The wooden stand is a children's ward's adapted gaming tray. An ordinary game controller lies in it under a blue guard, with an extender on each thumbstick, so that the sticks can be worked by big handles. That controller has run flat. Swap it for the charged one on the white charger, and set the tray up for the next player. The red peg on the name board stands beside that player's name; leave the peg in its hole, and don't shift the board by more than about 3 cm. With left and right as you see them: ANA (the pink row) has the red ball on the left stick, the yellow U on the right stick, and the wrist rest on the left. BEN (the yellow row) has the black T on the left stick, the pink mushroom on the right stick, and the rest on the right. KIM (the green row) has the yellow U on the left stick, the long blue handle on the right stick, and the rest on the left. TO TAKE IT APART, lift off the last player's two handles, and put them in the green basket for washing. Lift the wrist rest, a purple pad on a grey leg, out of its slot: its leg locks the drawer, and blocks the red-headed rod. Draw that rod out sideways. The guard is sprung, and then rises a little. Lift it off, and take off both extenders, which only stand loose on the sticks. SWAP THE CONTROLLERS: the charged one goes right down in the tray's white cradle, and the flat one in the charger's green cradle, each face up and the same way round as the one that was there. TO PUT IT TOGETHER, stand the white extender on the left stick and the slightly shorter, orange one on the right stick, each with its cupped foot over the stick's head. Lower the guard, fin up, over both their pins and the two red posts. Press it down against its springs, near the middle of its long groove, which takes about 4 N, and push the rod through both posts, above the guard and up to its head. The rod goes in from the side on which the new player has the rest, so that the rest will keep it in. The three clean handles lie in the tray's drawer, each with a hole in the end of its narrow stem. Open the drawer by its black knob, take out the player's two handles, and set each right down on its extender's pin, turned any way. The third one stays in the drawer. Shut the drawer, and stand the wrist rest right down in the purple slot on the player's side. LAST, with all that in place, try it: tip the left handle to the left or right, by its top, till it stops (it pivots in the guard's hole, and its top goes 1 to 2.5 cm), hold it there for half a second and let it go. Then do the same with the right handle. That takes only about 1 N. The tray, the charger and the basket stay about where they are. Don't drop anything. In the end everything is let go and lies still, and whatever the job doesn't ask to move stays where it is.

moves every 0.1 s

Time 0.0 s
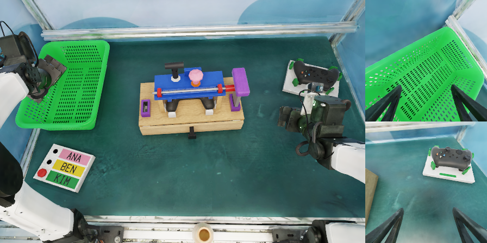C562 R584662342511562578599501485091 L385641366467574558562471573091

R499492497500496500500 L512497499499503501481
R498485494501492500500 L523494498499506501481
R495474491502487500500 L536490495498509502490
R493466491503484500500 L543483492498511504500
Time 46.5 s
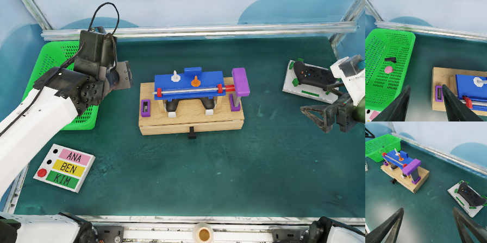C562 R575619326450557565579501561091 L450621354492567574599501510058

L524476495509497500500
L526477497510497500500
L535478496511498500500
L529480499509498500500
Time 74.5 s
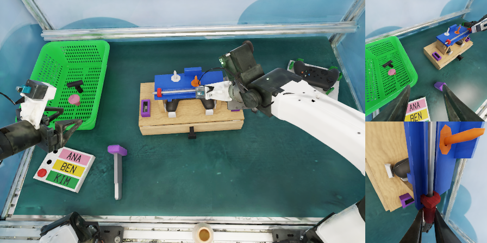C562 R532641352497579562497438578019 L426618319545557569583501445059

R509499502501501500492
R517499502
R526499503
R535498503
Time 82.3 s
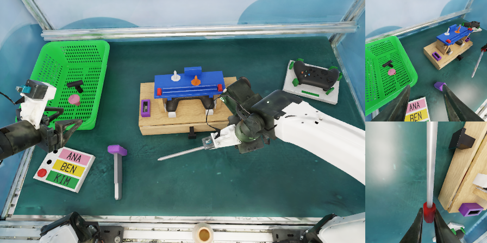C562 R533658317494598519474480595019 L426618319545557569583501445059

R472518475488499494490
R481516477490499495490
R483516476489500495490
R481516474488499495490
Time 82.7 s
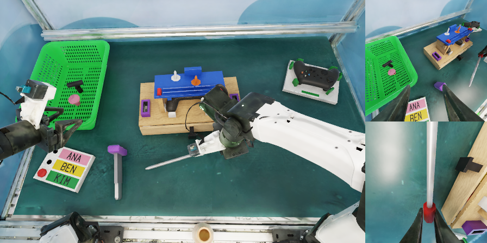C562 R523661312495599511471488595019 L426618319545557569583501445059

R474517473488498494490
R477523472488498494490
R486524476489499494490
R496520482492500495490
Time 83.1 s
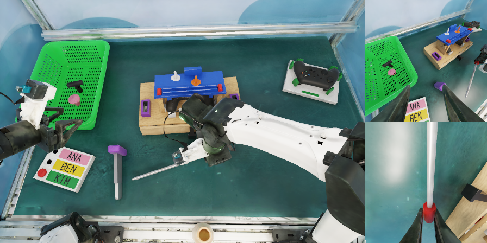C562 R514666308496600503468496595019 L426618319545557569583501445059

R502520487494500495490
R503519489496500496490
R504520490496500496490
R505519489496500496490
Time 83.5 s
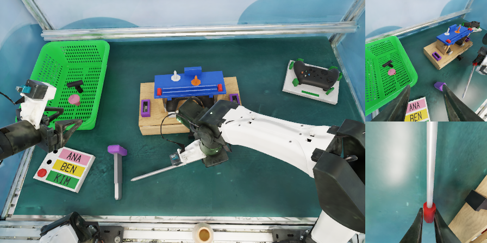C562 R512669308496600502469497595019 L426618319545557569583501445059

R507520488496499496490
R509520487496499495490
R510522487496499495490
R510523487496499495490
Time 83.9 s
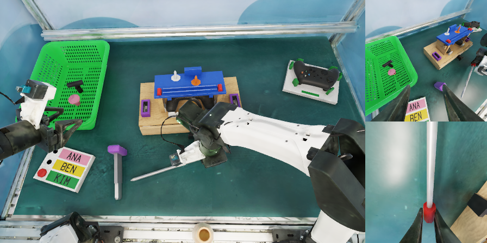C562 R512671308496600502469497595019 L426618319545557569583501445059

R510523487496499495490
R509519488496499495490
R509516488496499495490
R509514488496499495490
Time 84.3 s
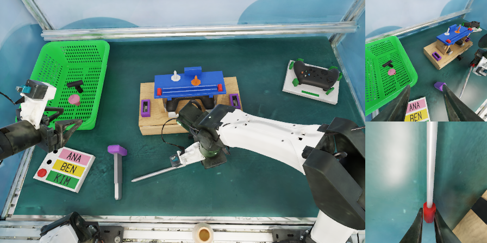C562 R512673308495600502469497595019 L426618319545557569583501445059

R510513487496499495490
R510513487496499495490
R510513486495499494490
R511513486495499494490
R511513486495499494490
R511512486496499494490
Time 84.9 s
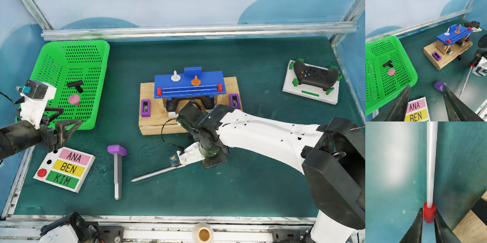C562 R512673308495600502469497595019 L426618319545557569583501445059

R511512487496499495490
R511512487496499495490
R511512487496499495490
R511512487496499494490
R511512486495499494490
R510510488496500495490
R510509490496500495490
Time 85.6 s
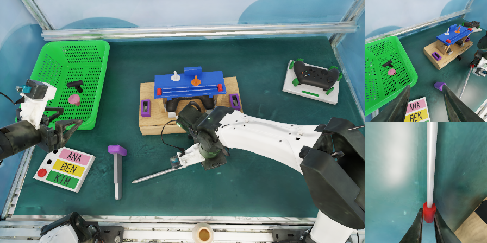C562 R512674307496600501469498595019 L426618319545557569583501445059

R510508490496500495490
R509508490496500495490
R509508490496500495490
R509508490496500495490
R509508490497500496490
R509507490497499496490
R509507491497499496490
R507505492497499496490
R507505493497499497490
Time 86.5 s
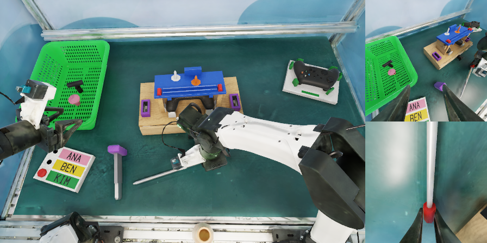C562 R513675306497600500469499595019 L426618319545557569583501445059

R506505493498499497490
R506505493498499497490
R506505493498499497490
R506505493498499497523 L511500506499499500510
R506505493498499497523 L522501511498497500510
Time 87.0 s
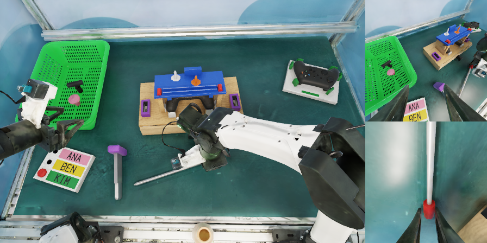C562 R513675306497600500469499595032 L428618319546557568583500444066

R506505493498499497517 L531501518498493501506
R506504494498500497500 L529501524498487501500
R505503496498500498500 L522499528499483502500
R504495498 L519498532500480502500
